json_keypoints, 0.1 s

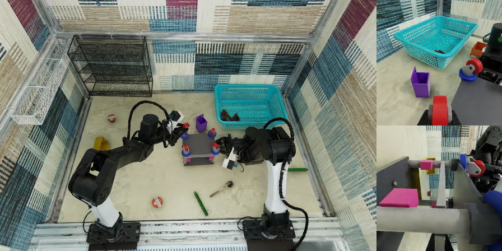R 343 -97 82, -3 100 0, 2 0 100, 6. L 384 26 172, 49 -82 -30, -86 -51 2, 19. Camera -168 33 982, 57 -3 -82, -2 -100 1
{"right": {"points": [347.2, -216.8, 82.4, 342.9, -97.0, 69.2, 343.3, -96.8, 94.8]}, "left": {"points": [325.6, 125.0, 207.3, 366.9, 16.2, 171.9, 400.6, 36.4, 171.1]}}

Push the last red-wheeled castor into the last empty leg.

{"right": {"points": [347.3, -217.2, 82.4, 343.3, -97.3, 72.0, 343.6, -97.2, 92.0]}, "left": {"points": [326.6, 124.3, 197.5, 376.3, 21.3, 159.6, 393.3, 31.7, 159.0]}}
